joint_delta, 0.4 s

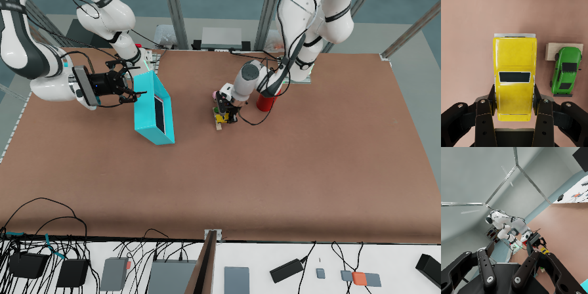R joints 3 -6 -6 -137 81 82 -87, 415 -260 419, -15 99 0, 69 11 -71, 81. L joints -48 21 -1 -128 -14 158 40, 376 68 70, 3 -20 -98, -98 -22 1, 47. Camera 840 28 931, -32 0 -95, -2 100 1

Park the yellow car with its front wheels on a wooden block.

R500500500500500500500499 L495550505520512525502460
